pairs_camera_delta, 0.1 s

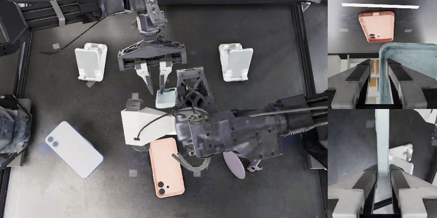R 55 -16 603, 2 -25 97, -14 -96 -24, 11. L -18 -49 713, 11 86 50, 99 -11 -3, 17. Camera 805, -1 -28 -96

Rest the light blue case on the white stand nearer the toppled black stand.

R: rotation rx=+0.0 ry=-0.1 rz=-0.1 grip=-11 | L: position x=-3 y=-8 z=-4 rotation rx=-0.4 ry=+0.0 rz=+0.4 grip=+1
